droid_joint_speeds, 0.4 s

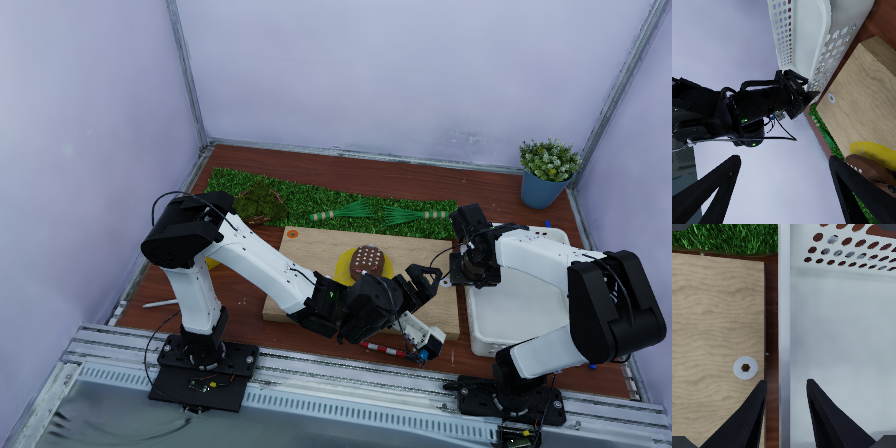R joints 28 70 38 -37 16 21, 245 -230 71, 43 -10 -89, 3 -99 13, 44. L joints -93 90 47 21 -50 93, 108 -107 192, 74 -63 -24, 6 41 -91, 93. Camera -440 -13 882, 70 9 -71, 15 -99 1

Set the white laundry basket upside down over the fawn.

[0.00, 0.00, 0.00, 0.00, 0.00, 0.00, 0.53, 0.00, 0.00, 0.00, 0.00, 0.00, 0.00, 0.00]
